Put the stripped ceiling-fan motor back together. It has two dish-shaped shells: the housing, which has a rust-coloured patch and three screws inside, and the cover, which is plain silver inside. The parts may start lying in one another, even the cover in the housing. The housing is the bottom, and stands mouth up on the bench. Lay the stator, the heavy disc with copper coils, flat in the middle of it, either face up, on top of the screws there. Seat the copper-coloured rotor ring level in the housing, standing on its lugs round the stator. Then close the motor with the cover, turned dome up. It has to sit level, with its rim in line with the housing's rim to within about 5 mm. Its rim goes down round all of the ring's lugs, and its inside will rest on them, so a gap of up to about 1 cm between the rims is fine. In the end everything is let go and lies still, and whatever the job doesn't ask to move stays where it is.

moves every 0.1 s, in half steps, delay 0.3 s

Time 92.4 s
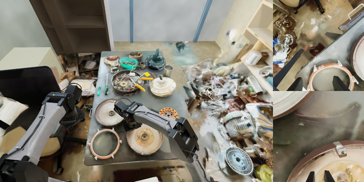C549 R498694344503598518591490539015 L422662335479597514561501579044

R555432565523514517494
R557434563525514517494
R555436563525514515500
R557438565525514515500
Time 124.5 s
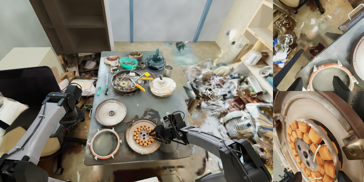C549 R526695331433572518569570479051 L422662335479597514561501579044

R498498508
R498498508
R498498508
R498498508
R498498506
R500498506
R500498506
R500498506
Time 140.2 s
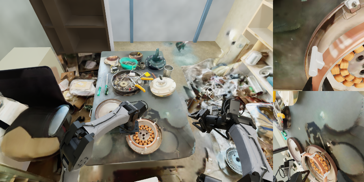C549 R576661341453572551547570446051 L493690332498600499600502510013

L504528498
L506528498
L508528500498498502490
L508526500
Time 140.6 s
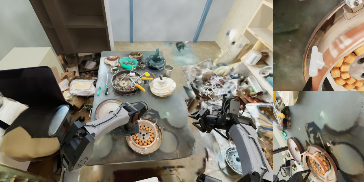C549 R576661341453572551547570446051 L493692332499600499600501510013

L506526500
L504526496
L504526496
L502526496496498504490
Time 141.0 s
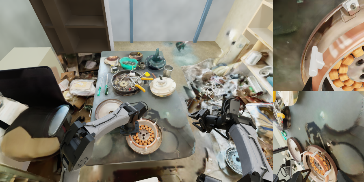C549 R576661341453572551547570446051 L493692332500600500600500510013

L502526496496498504490
L502526496
L500524494496500504490
L498516494
L498506496
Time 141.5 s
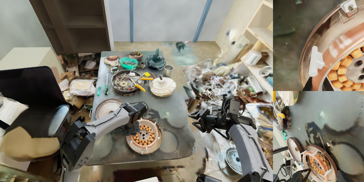C549 R576661341453572551547570446051 L494693333500600501600500510013

hold
hold
hold
L500498500500500500521
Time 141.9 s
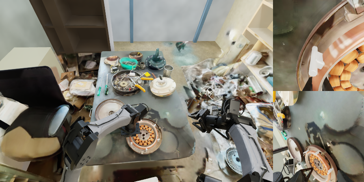C549 R576661341453572551547570446051 L494696332498600499599502510013

L500498500500500500521
L500498502500500500517
hold
L492498500
L490498500
L494480504
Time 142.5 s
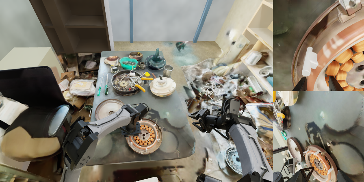C549 R576661341453572551547570446051 L495696332501600499599499510033

L496464506504500502500
L494452502502500504513
L488450495500500504513
L484428489496500506516
L475414481494500510510
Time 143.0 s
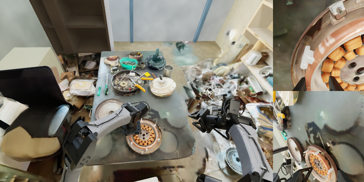C549 R576661341453572551547570446051 L497693334503600501599497510036

L451432488500492498500
L426464492505484486500
L408490498509478476500
L415496526518472465500
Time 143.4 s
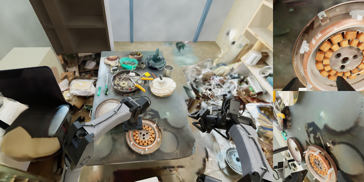C549 R576661341453572551547570446051 L499683335505600503599495510054

L434496545526472455495
L448498548528474453495
L452496548530476451500
L454494550532476451500
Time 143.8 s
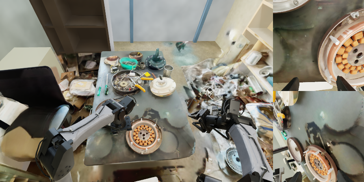C549 R576661341453572551547570446051 L483680333513599507597486521054

L452492550532476449500
L451488552532476449500
L451486552534478450495
L451484552534478450495
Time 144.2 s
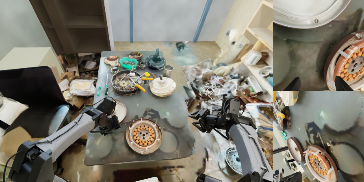C549 R576661341453572551547570446051 L474681336529594519589467531050

L452482548536478450500
L450478548536478450500
L450474548538480450500
L448470550540480452500
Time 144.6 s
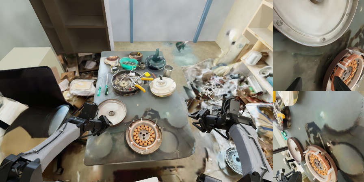C549 R576661341453572551547570446051 L463683341543583535574445539046

L468468539534488464500
L472466535534490468500
L472466533533490470500
L463478528529488471500
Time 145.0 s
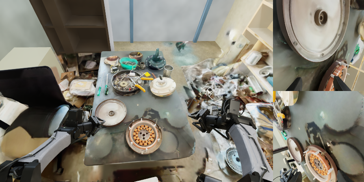C549 R576661341453572551547570446051 L452684346554566553551425542046

L473482521523492479500
L481486519521496481500
L483492515519496483500
L477500511515494483500
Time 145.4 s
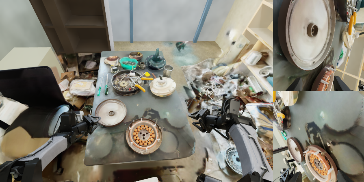C549 R576661341453572551547570446051 L447682350557553563538416538046

L478500509513494485500
L480496509515494487500
L480496509515496487500
L480500507515496489500
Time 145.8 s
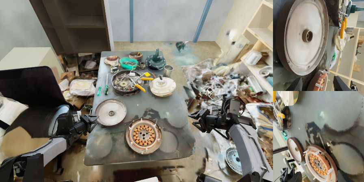C549 R576661341453572551547570446051 L444681352558544568528410534046

L482500505512496491500
L490498500510498494500
L494496498508500496500
L494500498508500498500
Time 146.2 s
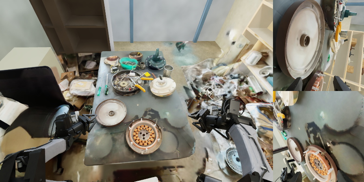C549 R576661341453572551547570446051 L441681354558538572522408531046

L494502496506500498500
L494504496
L494504496
L496502500
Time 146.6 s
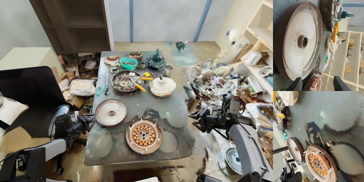C549 R576661341453572551547570446051 L441680354558536573520407530046

hold
hold
hold
hold
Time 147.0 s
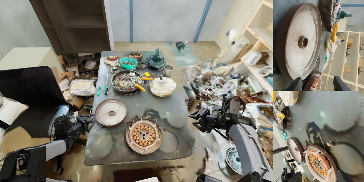C549 R576661341453572551547570446051 L440681354559534574519406528046

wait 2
L500526498
L502552498
L504568498
L504556502
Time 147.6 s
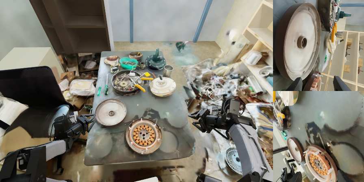C549 R576661341453572551547570446051 L440681354559533574519406527046

L502528508510500502500
L503512514514500503500
L505508516514500503500
L505512514510500502500
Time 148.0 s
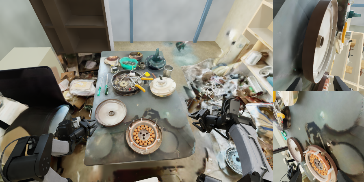C549 R576661341453572551547570446051 L441693352559537571518407533046

L505510512508500502500
L505506512506498502500
L507506514506498502500
L509508514
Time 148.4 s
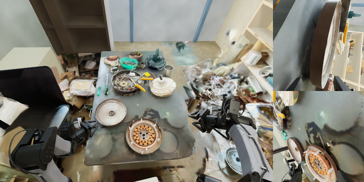C549 R576661341453572551547570446051 L441697353559535573519406530046

L509510514
L507504514
L505500514
L503500512
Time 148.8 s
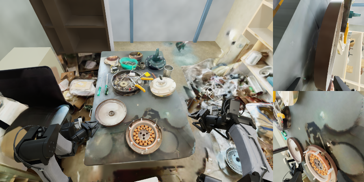C549 R576661341453572551547570446051 L441699353560534573519406529046

L503500512
L503500512
L503500512
L502500510
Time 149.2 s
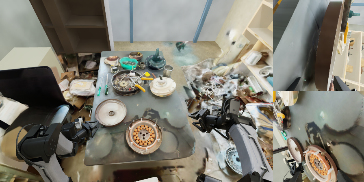C549 R576661341453572551547570446051 L441699354560533573519406528046

L500500510
L498500508
L500500504
hold
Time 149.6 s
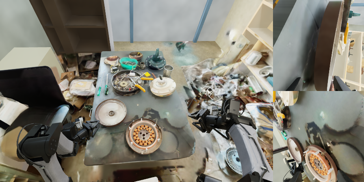C549 R576661341453572551547570446051 L442699355559533574519406527046

hold
hold
L510500510
L517500521
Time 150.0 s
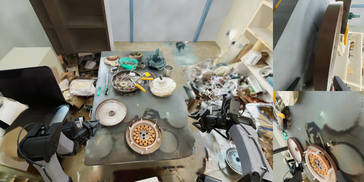C549 R576661341453572551547570446051 L442699355558534574520406527046

L525500529
L523504529
L513506519
L502508508
L496494500502496494494
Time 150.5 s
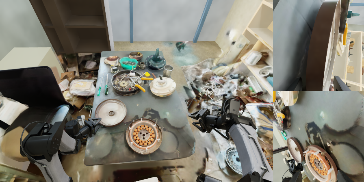C549 R576661341453572551547570446051 L445699359559533574520405526046

L494478498511498488494
L494462496519498483493
L494450494525500479500
L498452494525502483500
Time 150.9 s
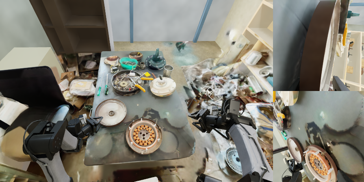C549 R576661341453572551547570446051 L447699361559532574519405526043

L498456496521502489500
L496468494516504495463
L496482492514504497463
L496482492514504499478
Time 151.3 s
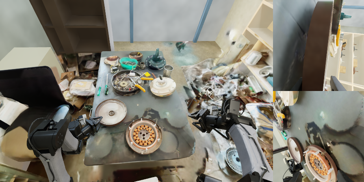C549 R576661341453572551547570446051 L447697361560524577511403522037

L496472494516504499481
L496452496516504499481
L496434496516504499481
L496418496516504499490
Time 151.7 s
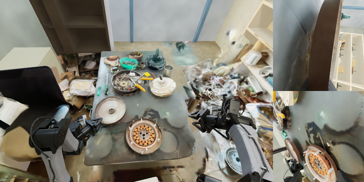C549 R576661341453572551547570446051 L447698361560523577510403522019

L496402496516504499490
L496406500522504499490
L496422500522504499490
L496444498518504499490
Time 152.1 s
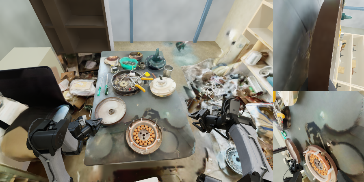C549 R576661341453572551547570446051 L447697360560525576509404525019

L496452498518504501490
L496446500520504501490
L496440500524504501490
L498442500524506501490
